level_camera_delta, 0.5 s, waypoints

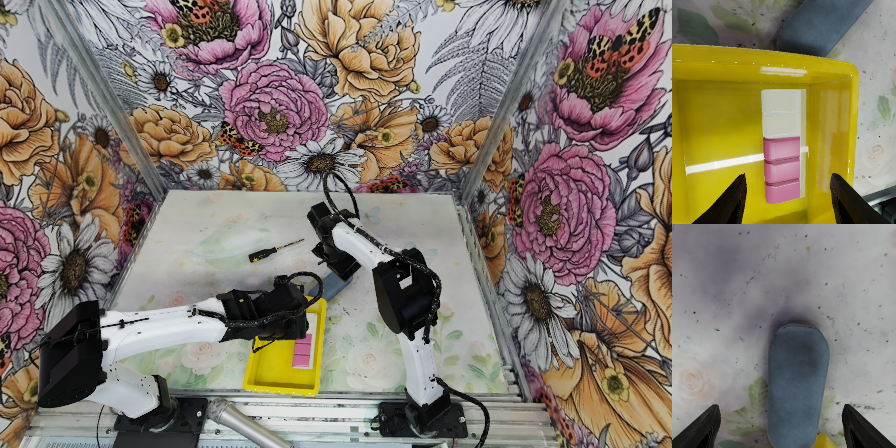R 10 813 508, 3 98 18, 72 11 -68, 86. L -96 799 319, 31 91 29, 95 -30 -5, 63. Camera 895, 1 77 64, 100 -1 0

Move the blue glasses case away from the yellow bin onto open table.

R486516470479505503499 L493485499502499502499
